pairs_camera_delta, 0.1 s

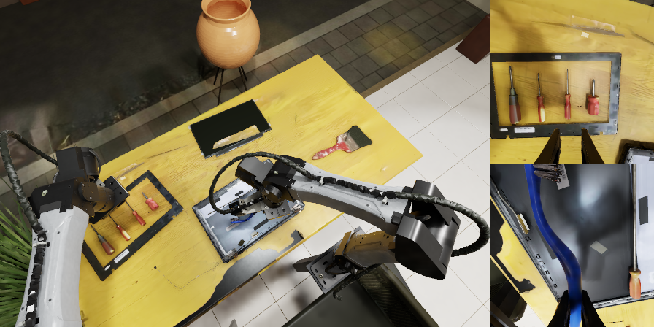R 69 123 720, -3 40 92, -27 -89 38, 13. L -347 99 665, -17 17 97, 71 -66 25, 22. Camera 792, 0 -41 -91

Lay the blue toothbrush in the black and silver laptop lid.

R: position x=-14 y=+11 z=+33 rotation rx=+0.7 ry=-2.7 rz=-6.8 grip=-13 | L: position x=+0 y=+0 z=+0 rotation rx=+0.1 ry=+0.0 rz=+0.0 grip=+1
